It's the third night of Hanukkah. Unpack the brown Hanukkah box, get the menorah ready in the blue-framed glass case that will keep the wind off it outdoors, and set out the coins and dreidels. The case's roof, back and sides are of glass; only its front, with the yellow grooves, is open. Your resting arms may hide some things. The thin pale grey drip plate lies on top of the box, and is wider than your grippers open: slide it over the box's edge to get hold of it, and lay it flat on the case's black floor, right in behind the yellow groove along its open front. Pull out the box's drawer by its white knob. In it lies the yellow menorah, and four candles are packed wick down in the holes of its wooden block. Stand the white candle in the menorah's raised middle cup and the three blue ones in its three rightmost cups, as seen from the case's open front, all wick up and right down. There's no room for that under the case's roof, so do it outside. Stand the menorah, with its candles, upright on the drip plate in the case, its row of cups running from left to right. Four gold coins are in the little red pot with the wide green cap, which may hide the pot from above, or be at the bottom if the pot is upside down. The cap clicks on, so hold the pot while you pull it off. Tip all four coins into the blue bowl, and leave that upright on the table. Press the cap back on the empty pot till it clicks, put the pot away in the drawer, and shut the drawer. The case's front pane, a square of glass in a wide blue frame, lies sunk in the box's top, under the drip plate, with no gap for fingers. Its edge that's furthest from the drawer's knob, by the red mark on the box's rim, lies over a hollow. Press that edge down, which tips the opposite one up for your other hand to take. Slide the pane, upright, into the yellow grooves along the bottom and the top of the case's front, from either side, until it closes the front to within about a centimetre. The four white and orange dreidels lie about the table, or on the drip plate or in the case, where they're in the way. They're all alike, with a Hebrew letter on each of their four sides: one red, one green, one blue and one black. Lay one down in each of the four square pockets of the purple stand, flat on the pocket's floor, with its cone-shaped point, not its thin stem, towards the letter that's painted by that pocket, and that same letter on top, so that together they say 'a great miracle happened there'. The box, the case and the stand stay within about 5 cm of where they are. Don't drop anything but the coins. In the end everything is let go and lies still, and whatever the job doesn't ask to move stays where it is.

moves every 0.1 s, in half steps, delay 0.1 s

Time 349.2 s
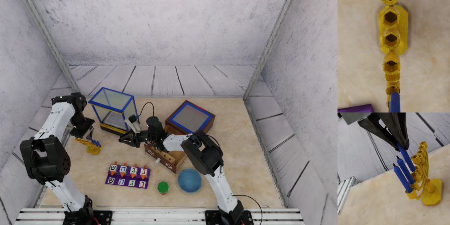C549 R439685362401510493499548588023 L400688366501600499533500594008

L502504496
L502502496
L502502496
L502502496
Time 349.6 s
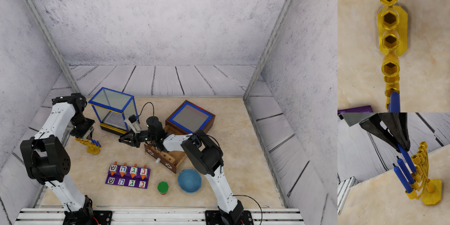C549 R439685362401510493499548588023 L400689366501600500533500594008

L502502496
L502502496
L502500496
L502498496
L502494498
L502494498
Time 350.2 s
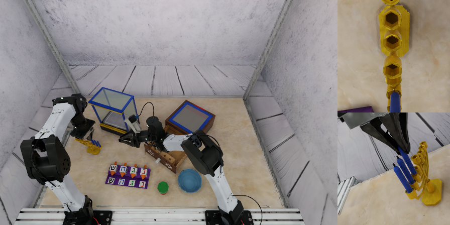C549 R439685362401510493499548588023 L400690365501600499533501594008

L502494498
L502494498
L502494498
L502494498
L502492498
L502492498
L502492500
L502494500
L500496500
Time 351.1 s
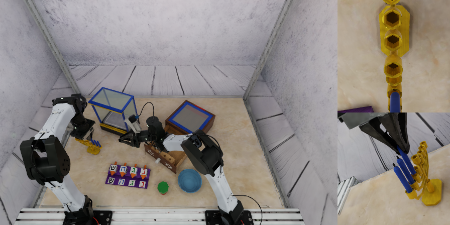C549 R439685362401510493499548588023 L400689365501600500533500594008

L502496500
L502496500
L502496500
L502496500
hold
L502498500
L502500498
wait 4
